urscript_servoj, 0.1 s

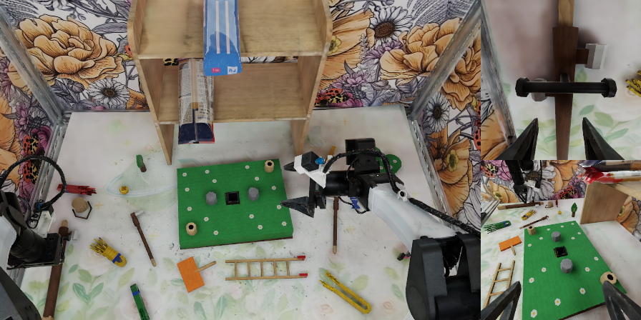R joints 6 106 71 -19 -65 -51, 396 -114 160, 17 92 -35, 98 -18 1, 93. L joints 32 100 66 -55 0 28, 262 467 45, 2 1 -100, 7 -100 -1, 49. Camera -8 14 926, 53 -2 -85, -2 -100 1
servoj([0.1031, 1.8552, 1.2365, -0.3254, -1.1342, -0.8936]) # right
rq_move(0) # right
servoj([0.5633, 1.7477, 1.1516, -0.9529, 0.0022, 0.4941]) # left
rq_move(122) # left

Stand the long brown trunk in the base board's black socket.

servoj([0.5606, 1.7726, 1.1045, -0.8896, -0.0038, 0.4896]) # left
rq_move(118) # left
